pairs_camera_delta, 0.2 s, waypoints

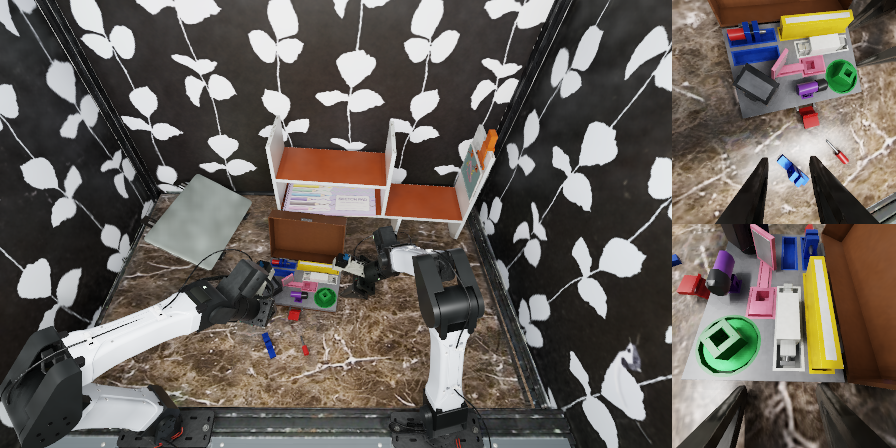R 27 176 986, -73 39 57, 10 -76 64, 70. L -179 216 846, 25 27 93, 94 18 -30, 44. Camera 882, 2 -65 -76

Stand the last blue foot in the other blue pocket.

R: position x=+0 y=+0 z=+0 grip=+1 | L: position x=-7 y=+20 z=-8 rotation rx=-3.8 ry=-13.2 rz=-11.0 grip=+1
